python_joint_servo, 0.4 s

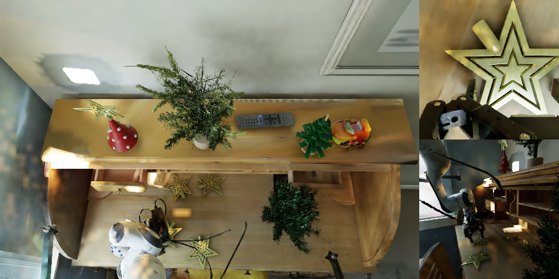R joints 47 33 -4 -119 -27 145 -54, 432 352 3, 16 -26 -95, -84 -54 0, 83. Camera 295 53 1413, 40 12 -91, 20 -98 -4
arm.servo_j([0.829, 0.582, -0.074, -2.074, -0.470, 2.534, -0.949])
arm.gripper.move(0.083)

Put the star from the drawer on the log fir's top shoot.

arm.servo_j([0.827, 0.589, -0.073, -2.065, -0.469, 2.534, -0.950])
